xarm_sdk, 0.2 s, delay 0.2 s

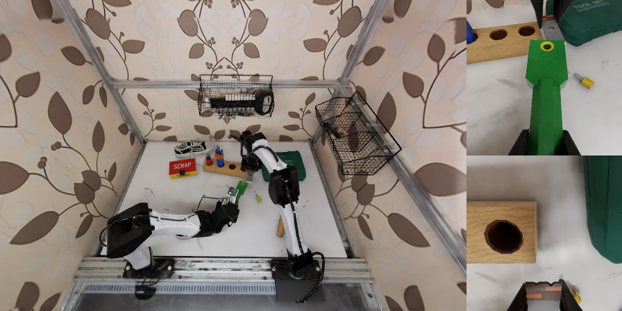R 443 -139 91, 4 -1 -100, -20 -98 0, 29. L 253 -47 105, 75 -36 -55, -43 -90 1, 28. Camera -123 -57 912, 63 1 -77, 1 -100 -1
right.set_servo_cartesian([443.0, -138.7, 91.4, 179.9, -2.3, -11.5])
right.set_gripper_position(266)
left.set_servo_cartesian([253.1, -47.2, 105.0, 179.4, -56.5, -24.9])
left.set_gripper_position(255)

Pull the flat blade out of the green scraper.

right.set_servo_cartesian([441.4, -141.1, 93.1, 177.6, -1.2, 37.9])
right.set_gripper_position(0)
left.set_servo_cartesian([254.7, -15.0, 121.3, 180.0, -56.4, -25.4])
left.set_gripper_position(0)
